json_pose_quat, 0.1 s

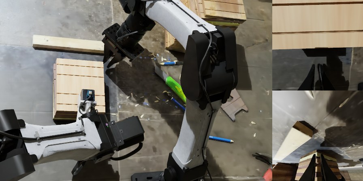R 330 -97 39, -23 26 -94, -76 -65 1, 14. L 123 -1 39, 33 -4 -94, -9 -100 1, 14. Camera -122 200 972, 35 -34 -87, -13 -94 31
{"right": {"position": [0.330, -0.097, 0.039], "rotation": [0.071, -0.895, 0.411, 0.161], "gripper": 0.014}, "left": {"position": [0.123, -0.001, 0.039], "rotation": [0.010, 0.985, -0.044, 0.169], "gripper": 0.014}}

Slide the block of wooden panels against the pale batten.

{"right": {"position": [0.330, -0.097, 0.040], "rotation": [0.067, -0.897, 0.409, 0.157], "gripper": 0.013}, "left": {"position": [0.129, 0.002, 0.045], "rotation": [-0.001, 0.983, -0.032, 0.182], "gripper": 0.013}}
